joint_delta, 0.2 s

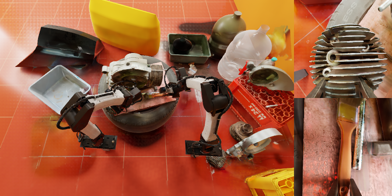R joints 20 115 68 -27 -34 -84, 341 -84 238, 1 60 -80, 94 26 21, 17. L joints -43 88 50 -58 -31 -100, 217 225 287, 29 44 -85, 82 -57 -2, 47. Camera -177 8 1176, 46 3 -89, 7 -100 0

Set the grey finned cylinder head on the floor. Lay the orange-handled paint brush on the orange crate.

R485455505451501494483 L500459554410480498456
